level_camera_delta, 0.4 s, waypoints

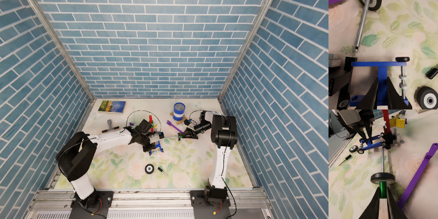R 139 768 402, -85 49 -19, -7 26 96, 15. L -56 765 325, 49 87 6, 26 -8 -96, 16. Camera 801, 1 77 64, 100 -1 0

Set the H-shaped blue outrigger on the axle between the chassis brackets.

R500500500500500500497 L494498503500512498496
